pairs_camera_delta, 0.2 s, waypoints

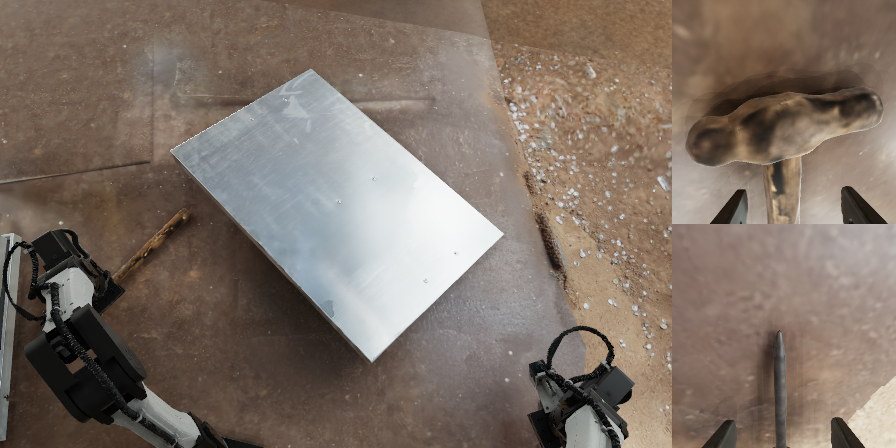R 418 390 990, 17 45 88, 95 -31 -2, 54. L -495 135 1098, -20 18 96, -73 -68 -3, 54. Camera 1081, 0 -40 -91

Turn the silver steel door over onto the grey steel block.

R: position x=+0 y=-31 z=-31 rotation rx=+5.3 ry=+1.1 rz=-0.2 grip=+1 | L: position x=+1 y=-16 z=-33 rotation rx=-0.6 ry=+0.9 rz=+0.6 grip=+1
